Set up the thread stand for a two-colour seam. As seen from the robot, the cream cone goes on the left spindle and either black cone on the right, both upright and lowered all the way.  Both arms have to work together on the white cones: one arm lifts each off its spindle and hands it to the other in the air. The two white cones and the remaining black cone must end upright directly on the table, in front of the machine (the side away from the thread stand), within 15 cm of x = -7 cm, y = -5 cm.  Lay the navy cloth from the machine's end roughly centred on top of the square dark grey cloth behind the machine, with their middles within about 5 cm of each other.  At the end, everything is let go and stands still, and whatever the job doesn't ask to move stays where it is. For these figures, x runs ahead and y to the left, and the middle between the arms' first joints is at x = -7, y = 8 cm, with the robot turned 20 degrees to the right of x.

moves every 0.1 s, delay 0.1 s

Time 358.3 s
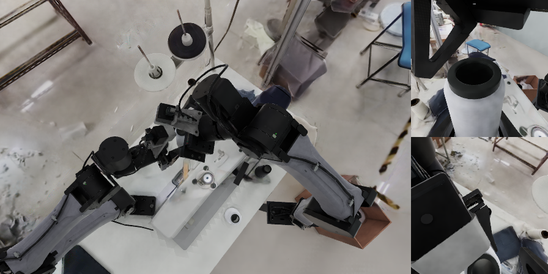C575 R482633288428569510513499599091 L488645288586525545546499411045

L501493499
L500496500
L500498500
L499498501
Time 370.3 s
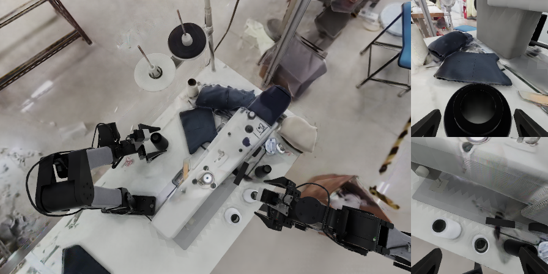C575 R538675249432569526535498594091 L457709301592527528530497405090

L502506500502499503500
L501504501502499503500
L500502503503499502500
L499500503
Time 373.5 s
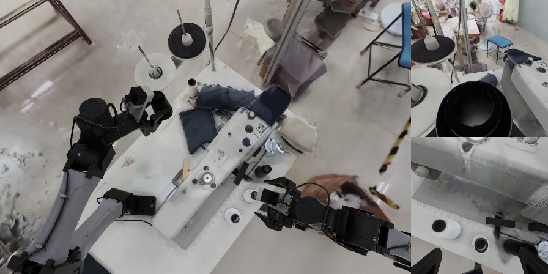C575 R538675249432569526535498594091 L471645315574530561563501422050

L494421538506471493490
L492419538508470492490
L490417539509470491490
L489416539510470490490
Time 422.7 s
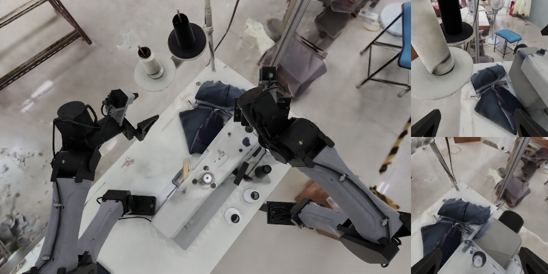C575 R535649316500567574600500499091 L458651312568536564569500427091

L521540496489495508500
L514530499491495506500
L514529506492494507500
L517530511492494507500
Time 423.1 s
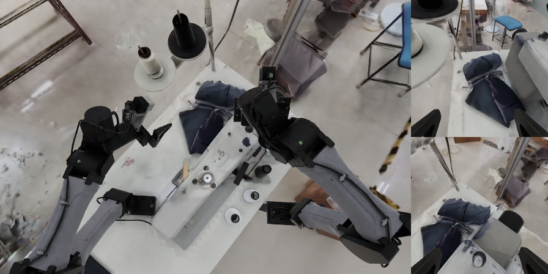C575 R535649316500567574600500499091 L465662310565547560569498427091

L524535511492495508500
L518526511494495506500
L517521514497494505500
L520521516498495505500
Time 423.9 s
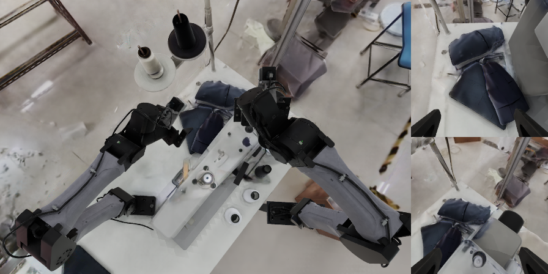C575 R535649316500567574600500499091 L479684312554567550571496429091

L530520517499496504500
L525511517500497502500
L527507519502496502500
L530507520502496502500
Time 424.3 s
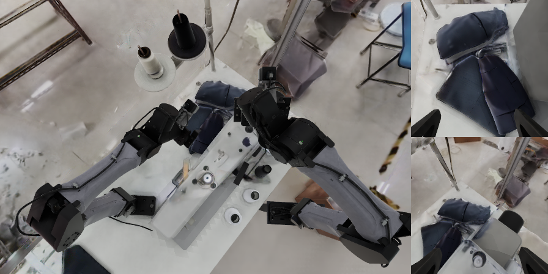C575 R535649316500567574600500499091 L486695314547575546572497431091

L535514519500497503500
L528512516500497502500
L524510515500496502496
L523506515501496501500
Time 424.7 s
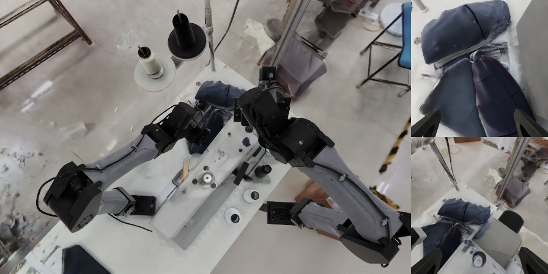C575 R535649316500567574600500499091 L493703316543579543573498431090

L524506514501497501500
L521507512
L518505511501498501500
L515501511
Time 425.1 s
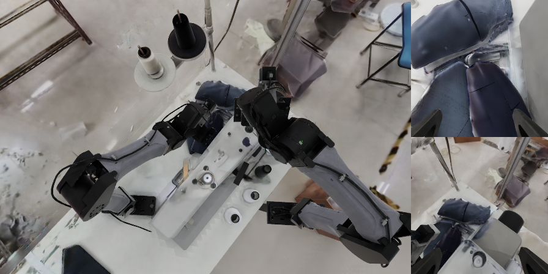C575 R535649316500567574600500499091 L497707317540582542574499433088

L515499511
L513500509502498500500
L514502508
L515502508501499500500
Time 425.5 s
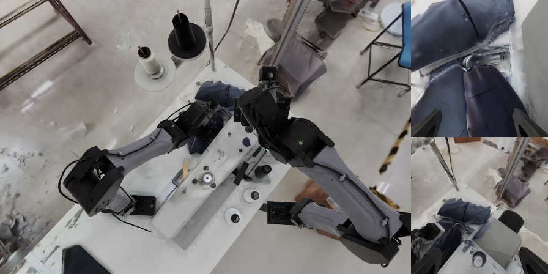C575 R535649316500567574600500499091 L499709318539582542574499433088

L514501508501499500500
L513499509
L510498507
L508497506
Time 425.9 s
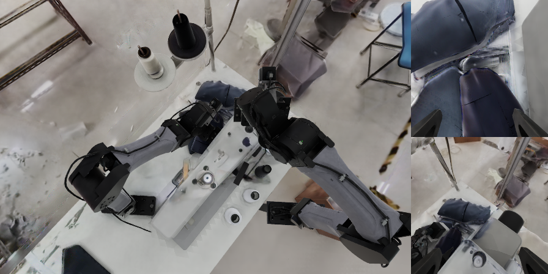C575 R535649316500567574600500499091 L501711319538583541575499433088

L508497506
L508497506
L508497506
L506497505
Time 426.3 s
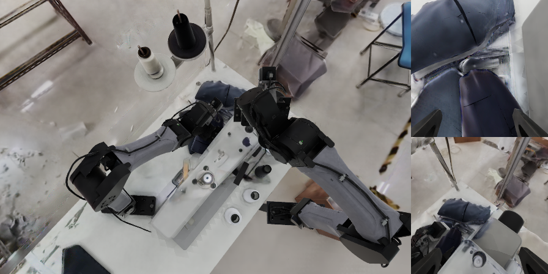C575 R535649316500567574600500499091 L502711320538583542575499434088

L504498503
L502499502
hold
hold
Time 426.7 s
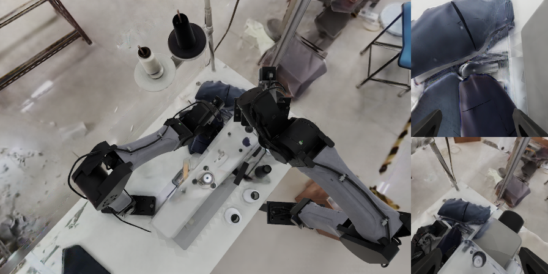C575 R535649316500567574600500499091 L503710321538582543575500434088

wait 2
L502501501499499502500
L504503502498498504500
L507508504495495508500
L505515503491494512500
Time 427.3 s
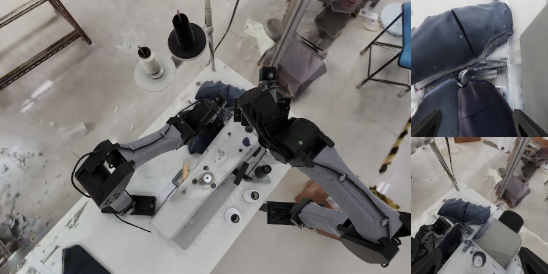C575 R535649316500567574600500499091 L507709323538581544576501435088

L501521500489493514505
L494524496488493515505
L487525490490494513500
L485523487492496510500
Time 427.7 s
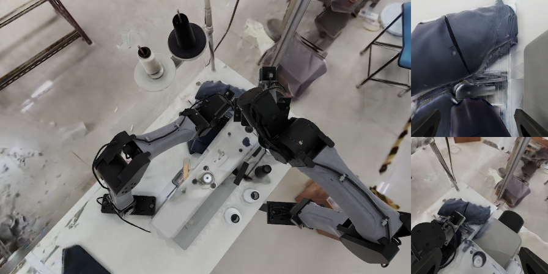C575 R535649316500567574600500499091 L512712327528586542580503440091

L486522485493498508500
L488521486494499507500
L488520486494499507500
L489520485494500506500
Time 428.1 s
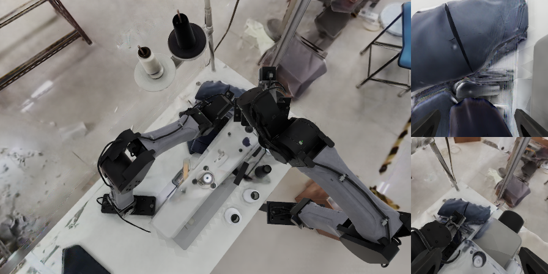C575 R535649316500567574600500499091 L511715327525587542581504441091

L489520485494500506500
L489522484494501505500
L489521484494501505500
L489519485494501505500
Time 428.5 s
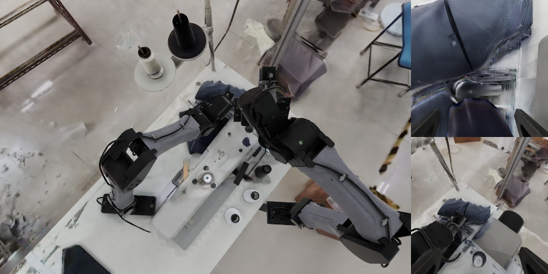C575 R535649316500567574600500499091 L510717326524588541581505442091

L491516486495501504500
L491515487495501504500
L491516486495501504500
L491515487495501504500
L493513488495501503500
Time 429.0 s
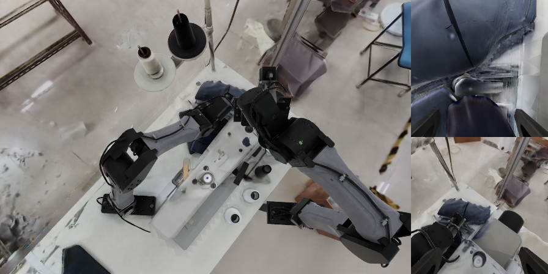C575 R535649316500567574600500499091 L509718325523589540581506442091

L496509491496501502500
L497505494497501502500
L498504495
L498503495
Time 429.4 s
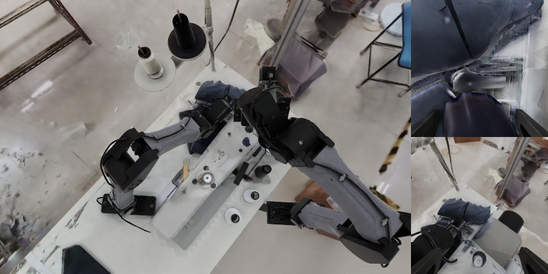C575 R535649316500567574600500499091 L508720324521590539581506442091

L497501496
L495500497
L494499499498501501489
L493498501499501500489
L491498503499501500484
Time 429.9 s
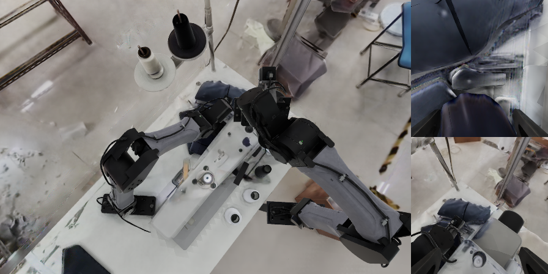C575 R535649316500567574600500499091 L508720323521590537581506441082

L490498505500500500489
L490497505500500501484
L490497505500501501486
L489498504500501501481
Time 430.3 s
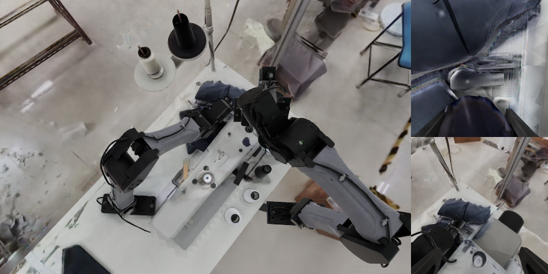C575 R535649316500567574600500499091 L508720324522590538581505441063

L489500503500501502488
L488501501499501502493
L487505500498501503500
L487505499498501504500
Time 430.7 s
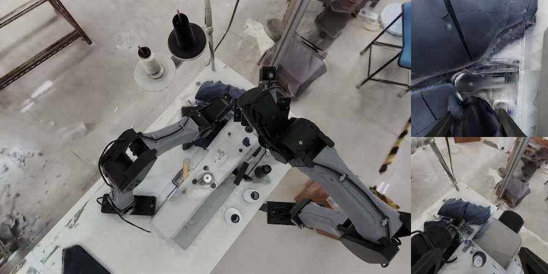C575 R535649316500567574600500499091 L509718324524589539581504441052

L488504500499501504500
L488504500499500504500
L488504500499500504500
L488504500499500504500
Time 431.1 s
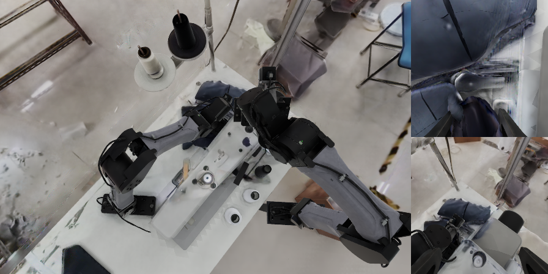C575 R535649316500567574600500499091 L509718324524589538581504441052

L488504500499500504500
L488504500499500504500
L488504500499500504500
L488504500499500504500
L488504500499500504500
L488504500499500504500
L488504500499500504500
L488504500499500504500
L488504500499500504500
L488504500499500504500
L488504500499500504500
L488504500499500504500
L488504500499500504500
L488504500499500504500
L488504500499500504500
L489498500499500504500
L489492500499500504500
L488484502500500504493
L487477504500499505493
L480477511502497506495
L477478518505495506500
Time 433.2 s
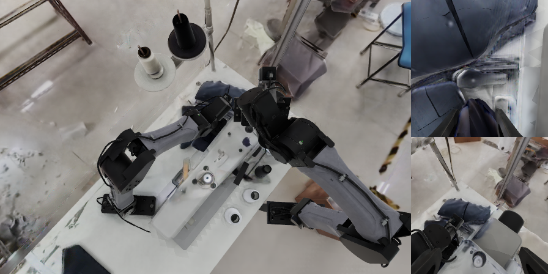C575 R535649316500567574600500499091 L507718323522591536581504441046

L480477523508495504500
L484476526510495503500
L486477527511495502500
L488478527512496502500
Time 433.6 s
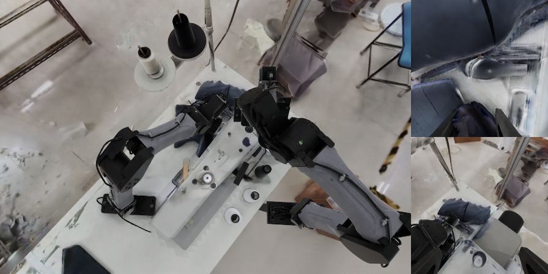C575 R535649316500567574600500499091 L502719324516592535582508443045

L488479526512496502500
L491479524511496501500
L493483522511497500500
L495486521510497500500
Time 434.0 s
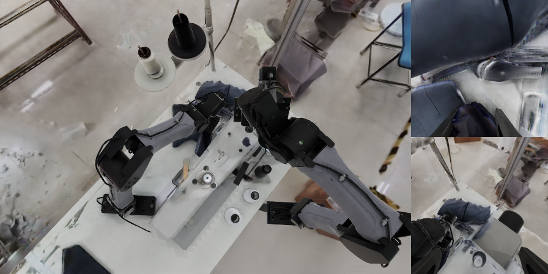C575 R535649316500567574600500499091 L499719327513592537583511445045

L496489520510497500500
L497488520510498499500
L497488520510498499500
L498487520510498499500
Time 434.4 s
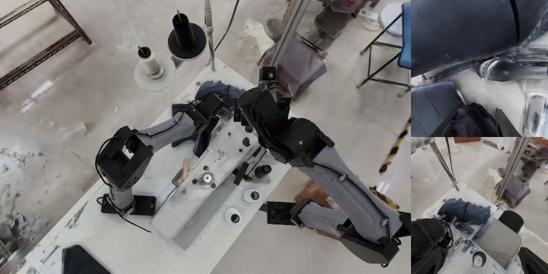C575 R535649316500567574600500499091 L499719327512592538583512446045

L498486520509498499500
L497486520509498500500
L497486519509498500500
L498487517508498499500
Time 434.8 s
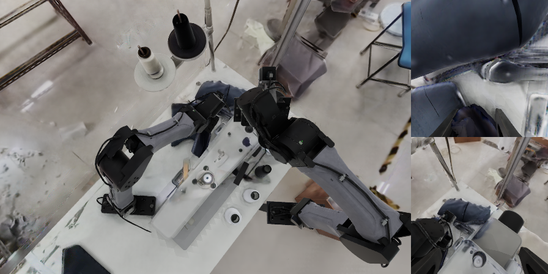C575 R535649316500567574600500499091 L498719328512591540583513446045

L501488513506498499500
L503490508504499498500
L504491504503500498500
L504492503
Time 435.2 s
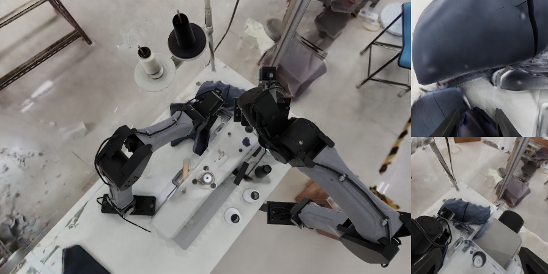C575 R535649316500567574600500499091 L497718331510589545584516448045

L504493502
L503494501
L503494500
L503495500
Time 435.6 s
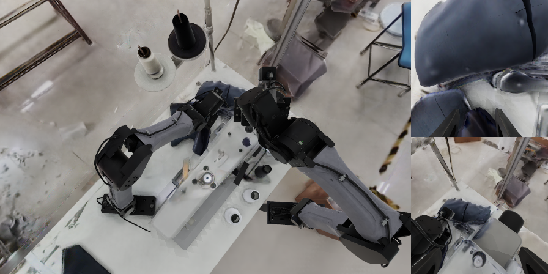C575 R535649316500567574600500499091 L497717332511588545584516448045

L502496500
L502498500
hold
hold
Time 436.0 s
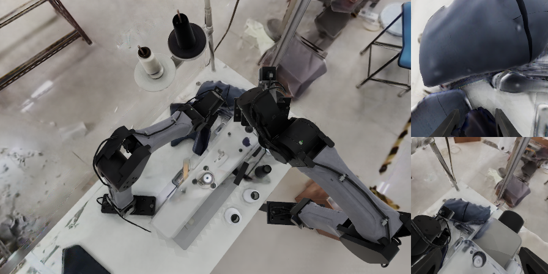C575 R535649316500567574600500499091 L497716332511588546584516448045

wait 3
L501500499499498499500
L500500498499495497500
L498500496497489495514
L495500494496483492514
L494499492495479491519
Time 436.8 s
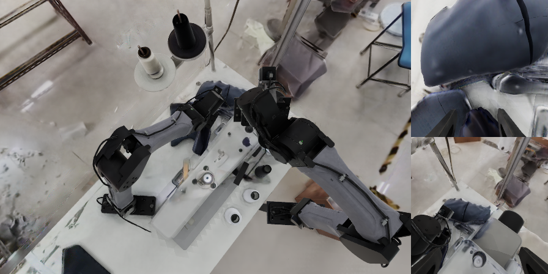C575 R535649316500567574600500499091 L498716332512588546587514452054

L492500490494477490511
L490504484494478492511
L488508478493479494506
L488512472494483498500
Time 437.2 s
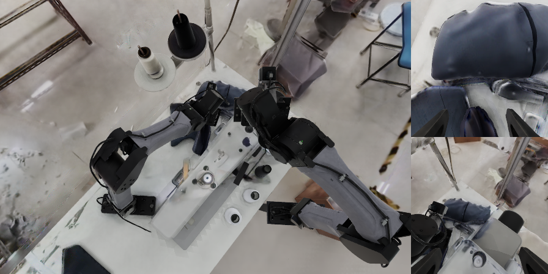C575 R535649316500567574600500499091 L498713332513587548595503469073

L488516470494486501500
L487516472495489503500
L485516477495491504500
L483514479496492505500
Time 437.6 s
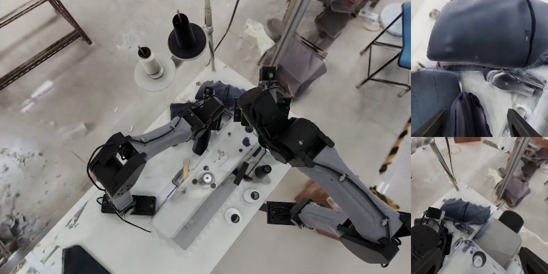C575 R535649316500567574600500499091 L499714326513587547598496479074

L484513480497492506500
L484513479497493506500
L484514480496493506500
L483514483496494506500
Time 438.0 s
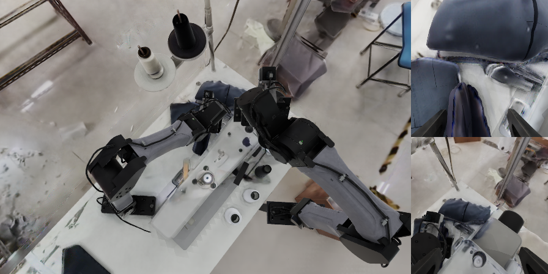C575 R535649316500567574600500499091 L499714323512587547598496483074

L483513486497495506500
L483513487497496507500
L484512488497497507500
L485511489497497506500
